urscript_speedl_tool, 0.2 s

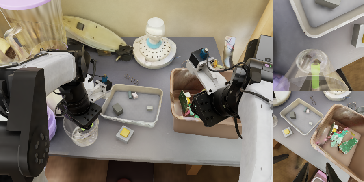R 148 475 332, -27 83 49, 88 1 48, 31. L -143 609 359, 4 100 -1, 80 -4 -60, 14. Camera 665, 0 78 62, 100 0 0

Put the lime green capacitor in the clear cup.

speedl(in_tool([0.000, 0.000, 0.000, 0.00, 0.00, 0.00]), a=5) # right
rq_move(170) # right
speedl(in_tool([0.002, 0.000, -0.003, 0.02, 0.03, 0.00]), a=5) # left
rq_move(178) # left
